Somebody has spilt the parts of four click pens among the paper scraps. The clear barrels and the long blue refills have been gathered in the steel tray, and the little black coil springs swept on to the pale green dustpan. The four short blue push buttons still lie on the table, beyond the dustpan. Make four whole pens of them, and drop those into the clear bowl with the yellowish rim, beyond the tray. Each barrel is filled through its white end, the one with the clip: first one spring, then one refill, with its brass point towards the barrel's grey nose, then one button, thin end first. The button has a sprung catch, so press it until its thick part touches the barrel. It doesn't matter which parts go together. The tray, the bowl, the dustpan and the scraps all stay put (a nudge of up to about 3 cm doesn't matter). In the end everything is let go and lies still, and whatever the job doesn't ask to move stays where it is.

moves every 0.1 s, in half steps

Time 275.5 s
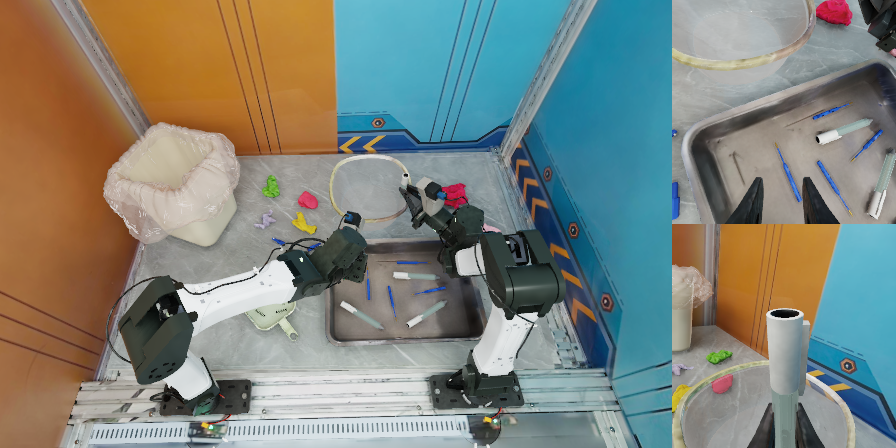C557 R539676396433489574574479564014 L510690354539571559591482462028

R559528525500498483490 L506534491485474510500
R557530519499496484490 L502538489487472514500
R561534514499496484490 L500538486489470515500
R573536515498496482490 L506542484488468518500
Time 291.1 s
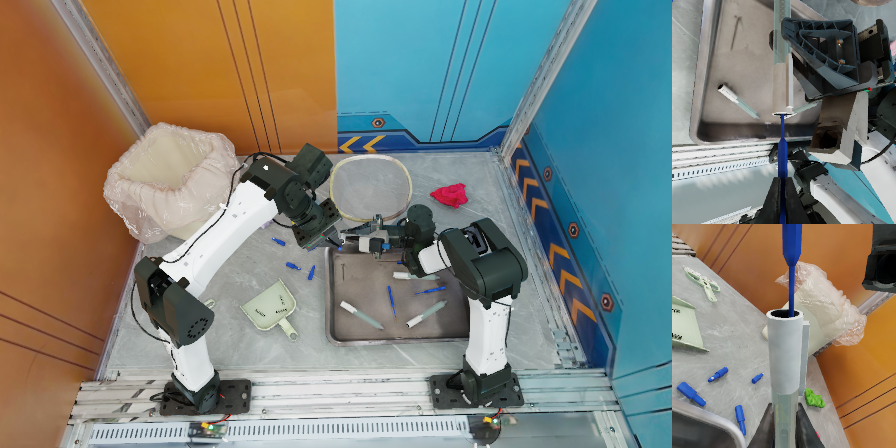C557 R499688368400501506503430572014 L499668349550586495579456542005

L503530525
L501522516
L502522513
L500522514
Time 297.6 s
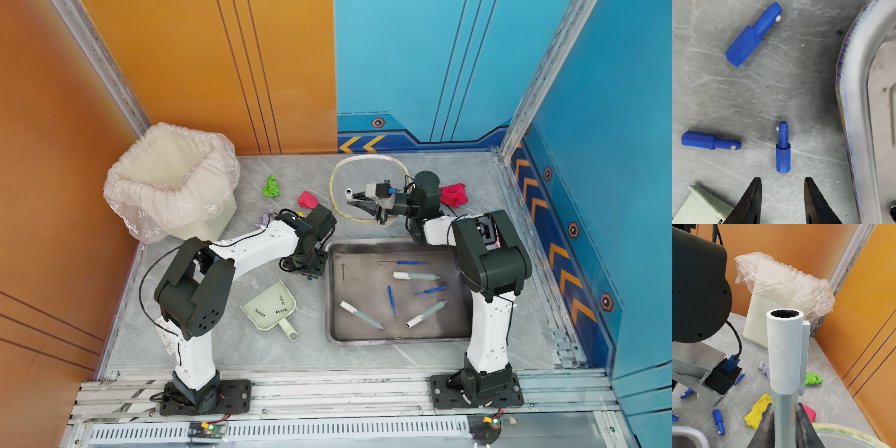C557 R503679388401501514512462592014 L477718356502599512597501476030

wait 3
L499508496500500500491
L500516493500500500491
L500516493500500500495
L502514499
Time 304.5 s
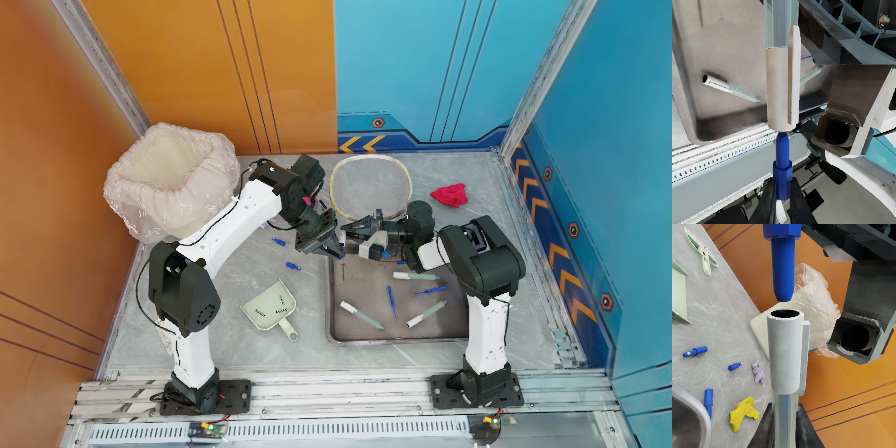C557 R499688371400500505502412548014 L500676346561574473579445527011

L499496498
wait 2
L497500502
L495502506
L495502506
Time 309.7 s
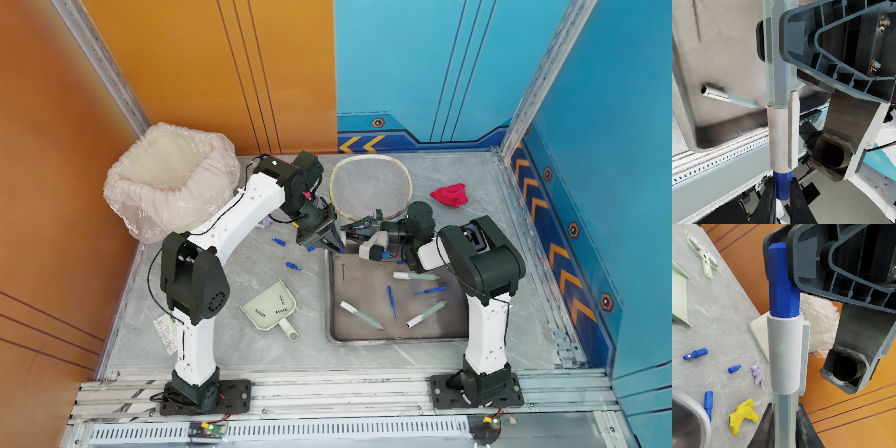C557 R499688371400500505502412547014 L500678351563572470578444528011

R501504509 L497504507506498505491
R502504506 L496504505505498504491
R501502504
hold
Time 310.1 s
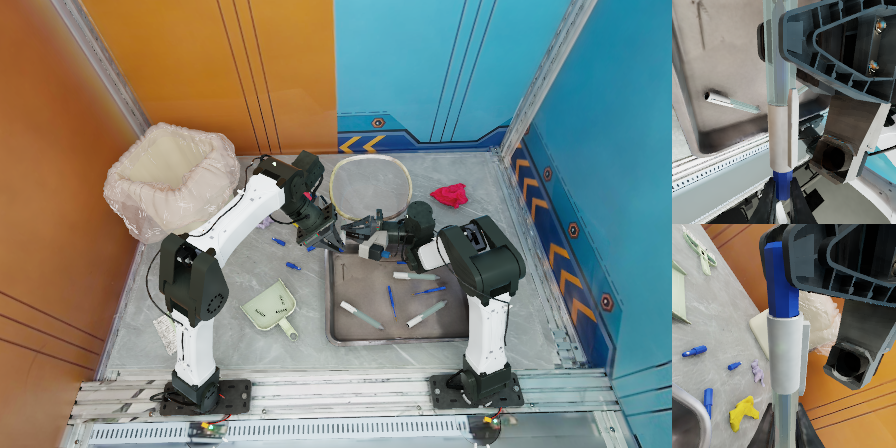C557 R499688372400500506503412548014 L500679352562574473579444527011

hold
hold
hold
L499498496
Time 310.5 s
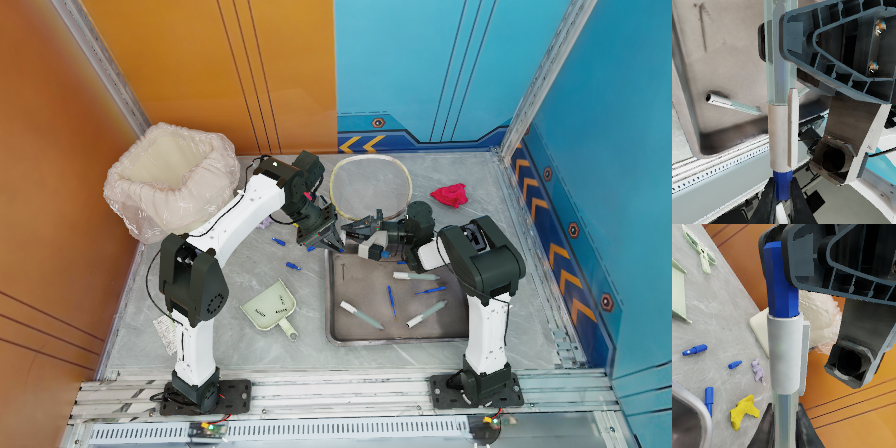C557 R499688372400501507503412548014 L500679352561574473579445526011

L499498496
L499498496
L501496497
L501496497
L499496496
L499496496
L501496497
L501496497
L501496497
L501496497
L501496497497500499521
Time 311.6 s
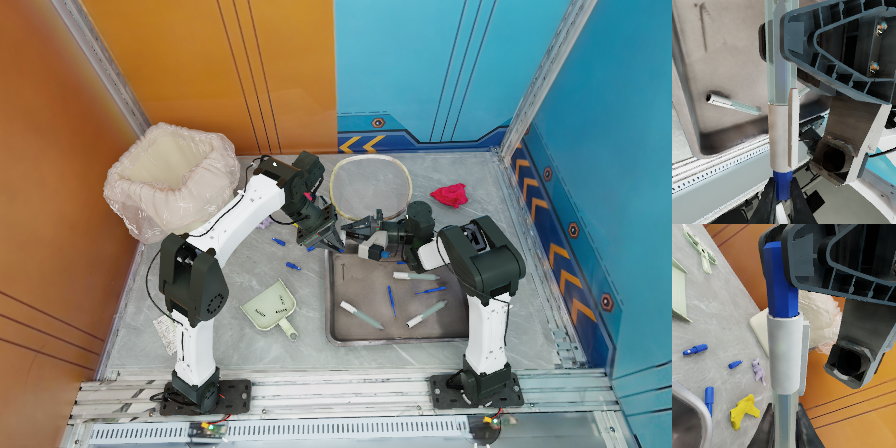C557 R499688372400501506502412548014 L500679352561574473579445527012

L499496498497500499521
L499498498497500499517
R499508503
R501514504494502499490
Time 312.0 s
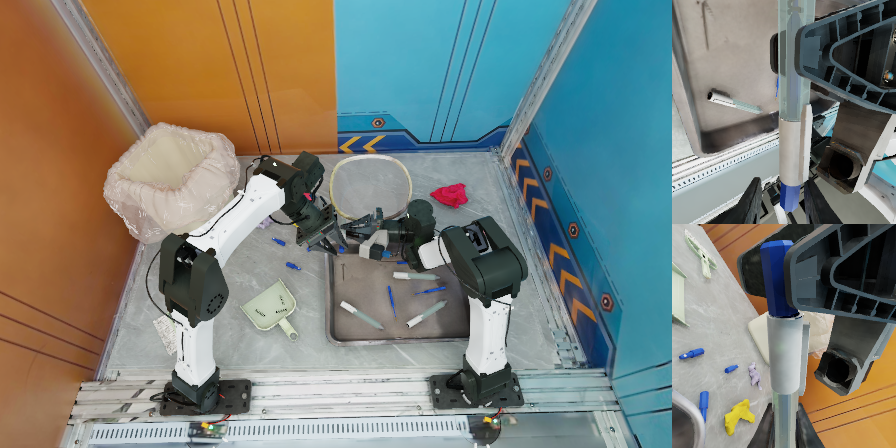C557 R499686371400500504502411546014 L500679351561575473579445527030

R501514504494502499490
R501514504 L503496501
R501514504
R495504532486510497490 L493486497
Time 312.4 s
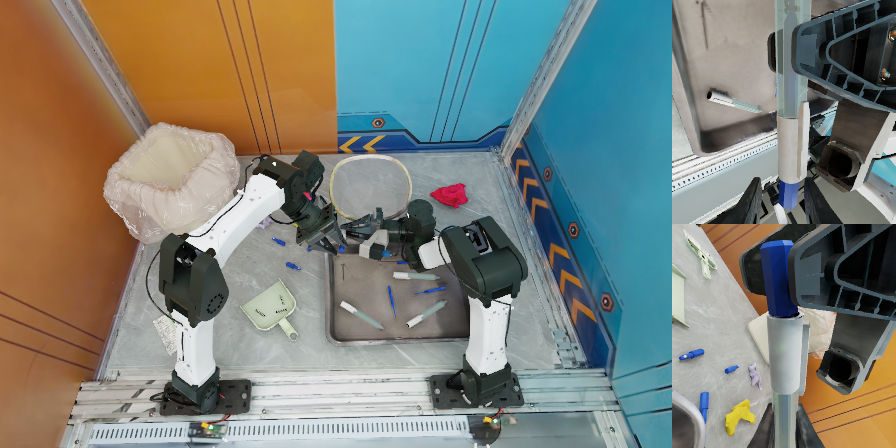C557 R499686371400500504502412547014 L500679351561575473579445527030

R490494560476518497490 L483472492
R490490570471520496490 L482468491
R491492579462526494490 L469472487499498503500
R494496587454530493490 L461476478498494508500
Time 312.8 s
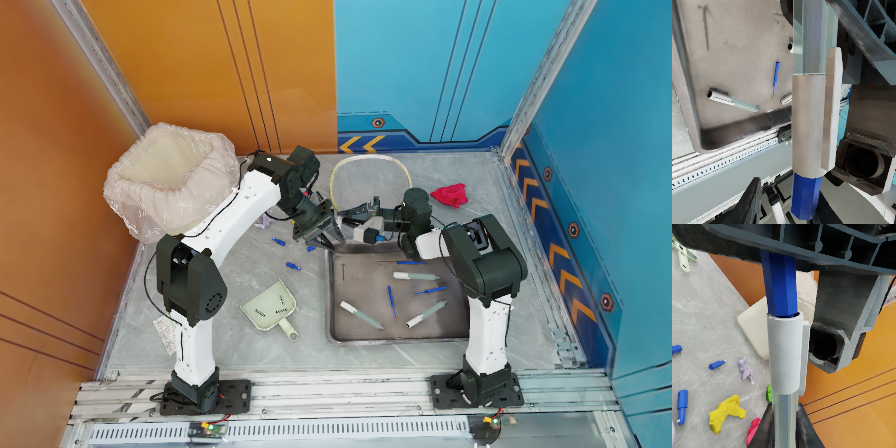C557 R496682379401501511505416554014 L498675352562574474578445528031

R498498574459528494490 L462482473497496509500
R501494579458530495490 L453506474495490518500
R504498580452530494490 L449528479495484525500
R504492587449534494490 L440550480494478531500
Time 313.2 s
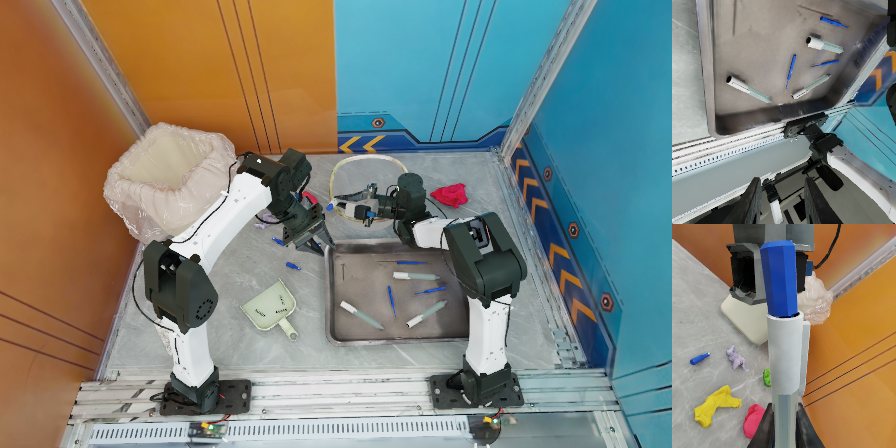C557 R495679391403505523512426567014 L492676348557578474581452534031

R506490590447536493490 L440554488498474533500
R512500584444538493490 L439552493501474533500
R517506578443538491490 L440550498503472532500
R521512573443538491490 L439554496504472531500
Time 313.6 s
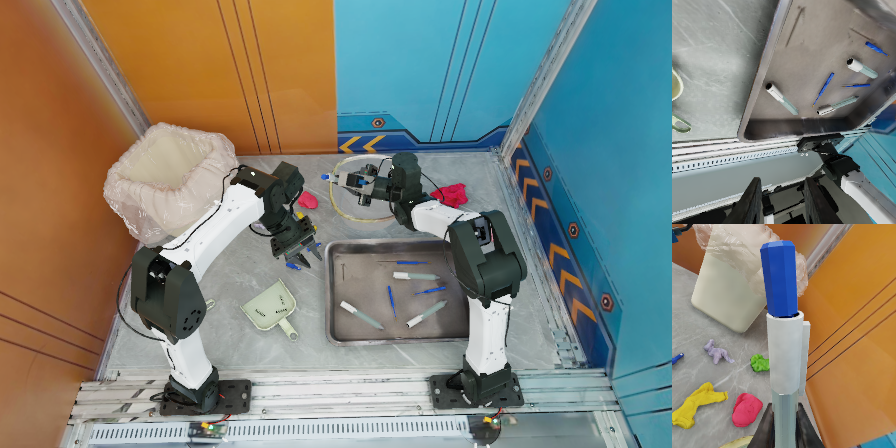C557 R495674403408513536522442578014 L483683345547585477583466544031

R524514566446538491490 L437556493505470533500
R528520561446538491490 L436554491505470533500
R531526556446538491490 L434552492505470533500
R535530551444538490490 L433554490507470532500
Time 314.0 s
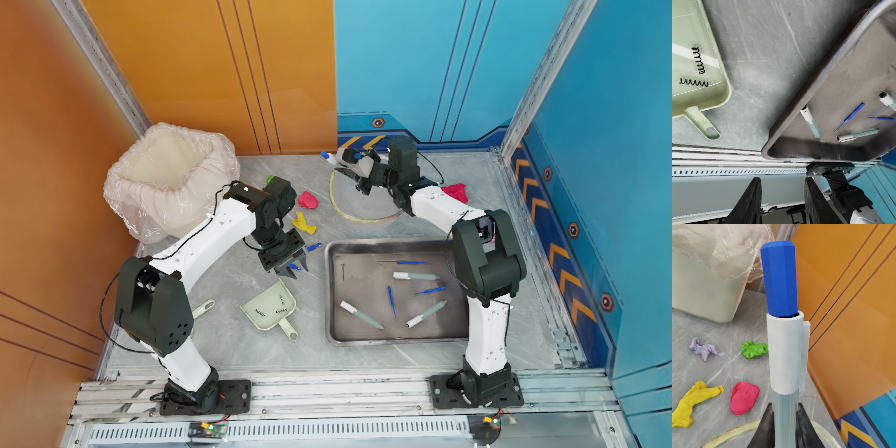C557 R497672412416527548536462585014 L473692341535592483580479556031

R537534547446538489490 L432556489505468533500
R542534539446540489490 L430556487507468532500
R545538534449540489490 L429554488508468533500
R547540526449540489490 L427554485508468533500
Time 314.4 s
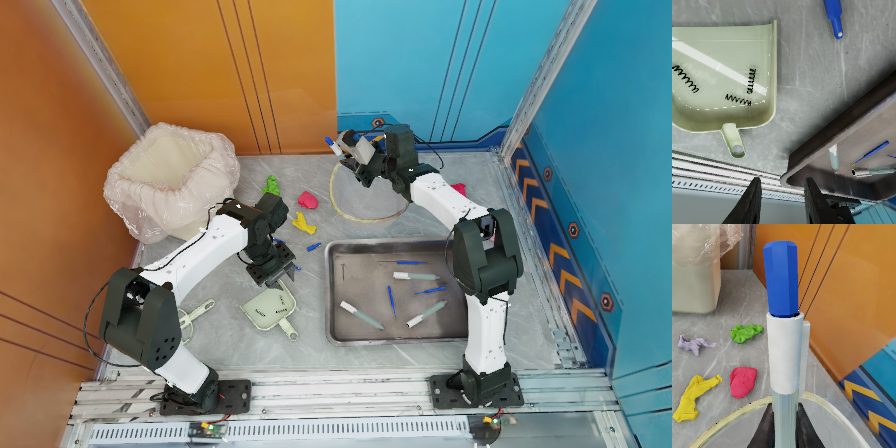C557 R501673417426540554549477584014 L465699338526596488575488565031

R549542522450540488490 L427554482508468533500
R553542517451540485490 L425554479510468532500
R557540512453540484490 L425554479510468532500
R560542502453540484490 L422552478513468533500
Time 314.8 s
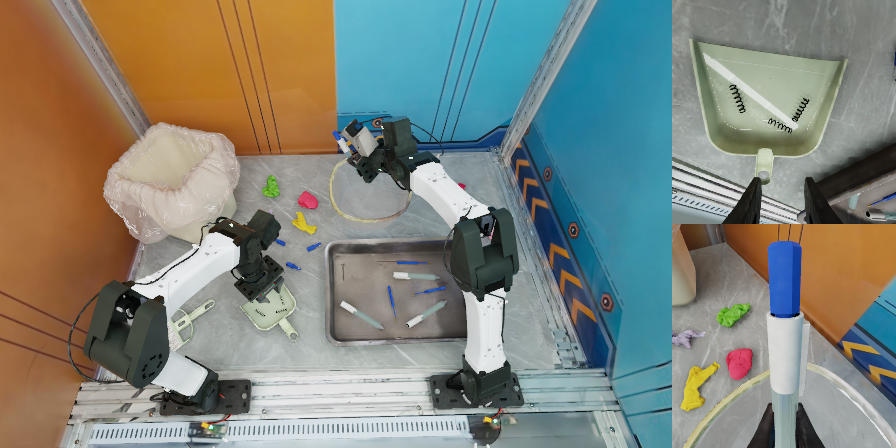C557 R506675419439555557563490577014 L455707333514599492566496575031

R561546497454540483490 L422554478513468533500
R564548490453540481490 L434562482512472528500
R567548488455540480490 L447568490510478522500
R570548481456540479490 L466550499509486516500
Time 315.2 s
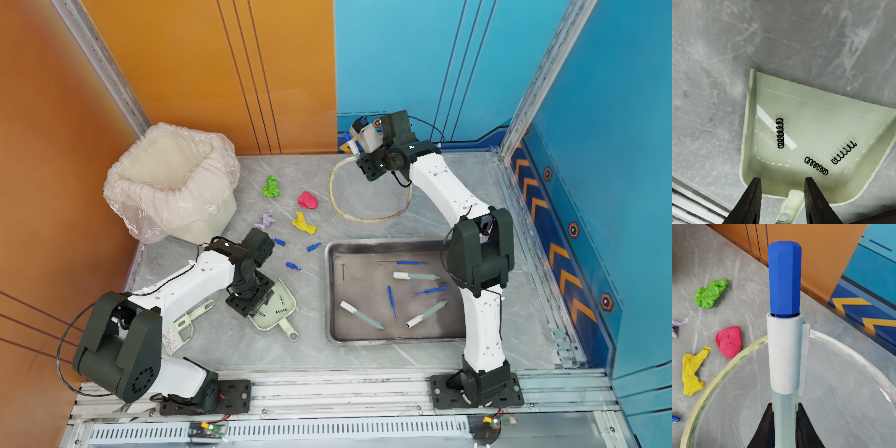C557 R513679418454570555576499565014 L447715329504600496557501582031

R572548475455540477490 L477530506508490512500
R573554472457540476490 L485514510506494508500
R573556472457540473490 L485514503503496508500
R564578480461536476490 L483514497500496510500
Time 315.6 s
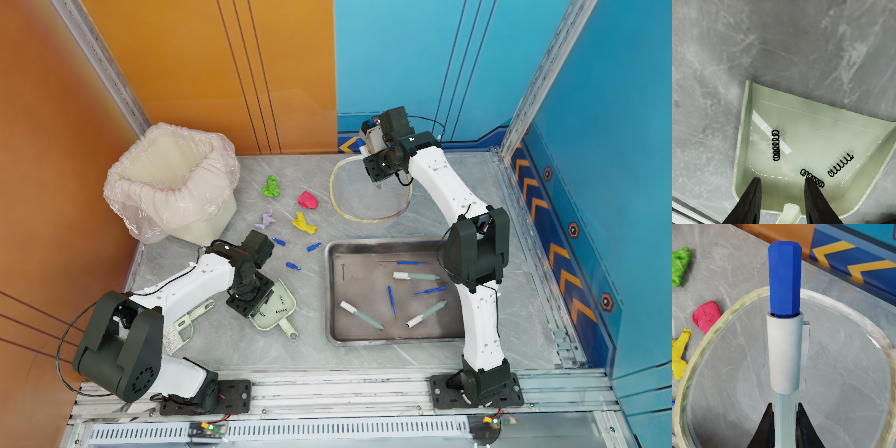C557 R520683415470583548586502550014 L447716330504600499556498583031

R553596493465532478490 L482514495500496510500
R542592498472524480490 L485512493498498508500
R527590508481516486490 L488510494497500507500
R516576516490508490490 L495506496
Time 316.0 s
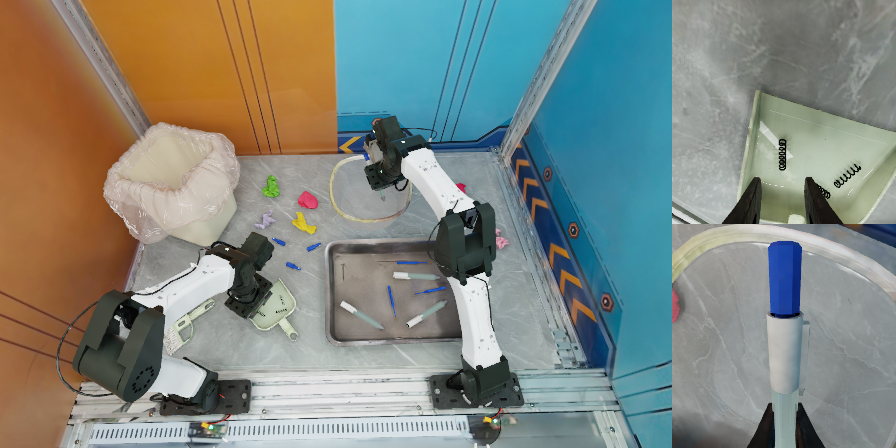C557 R524697415482590539592501540014 L445718330500600499555500584031

R508564522497504495490 L498504497
R504554524
R504552519
R504546517
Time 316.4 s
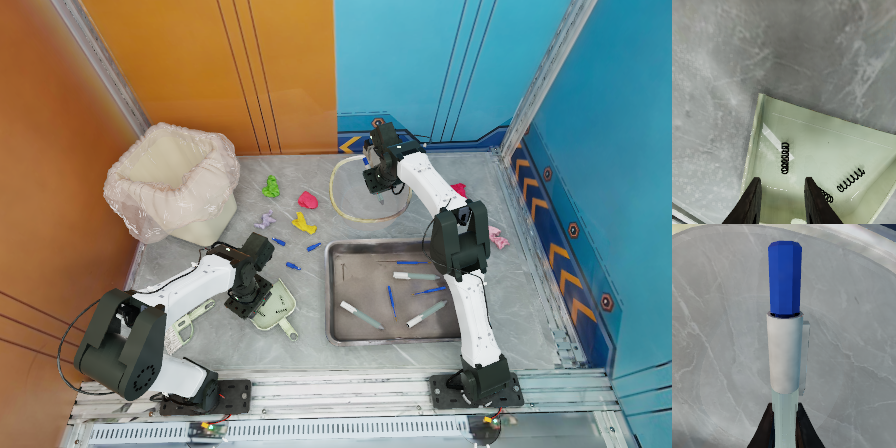C557 R524703418483590539592500539014 L445718330499600499555501584031

R506544513
R507548507
R509550503
R509550503495500496490
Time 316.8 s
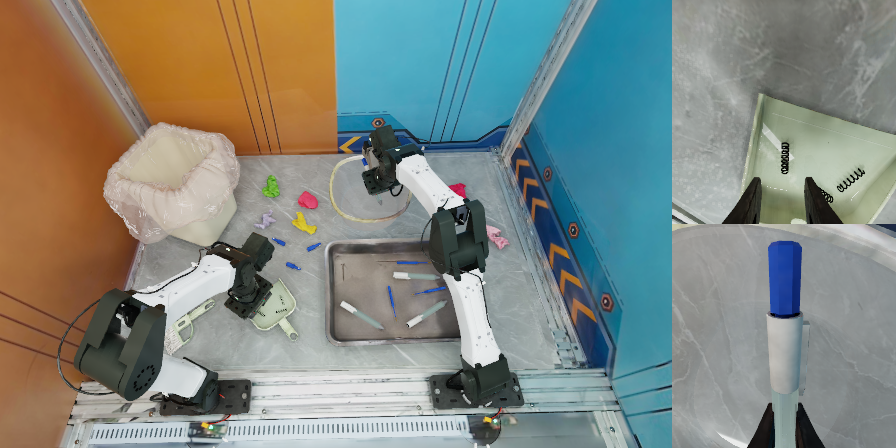C557 R523706419483590540592500539014 L445718330499600499555501584031

R509546503495500496490
R509546503497500495490
R510540500
R511534498
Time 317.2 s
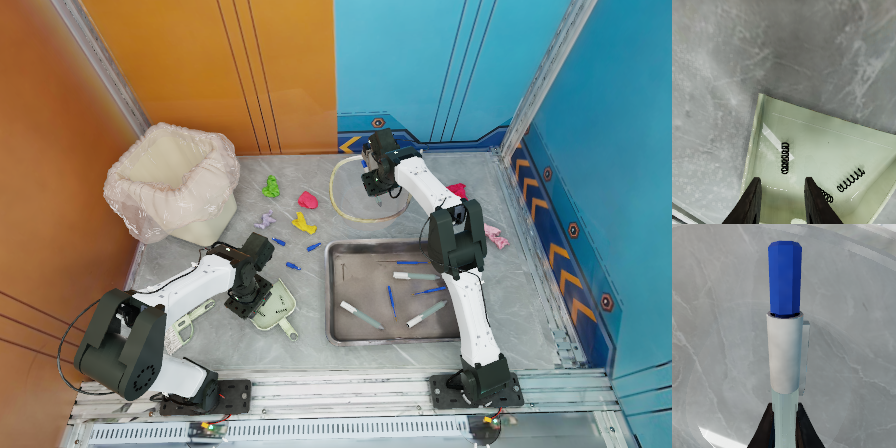C557 R523709420483590541592500539014 L445718330499600499555501584031

R511532498495500496490
R509530496495500496490
R509528496495500496490
R509526496495500496490
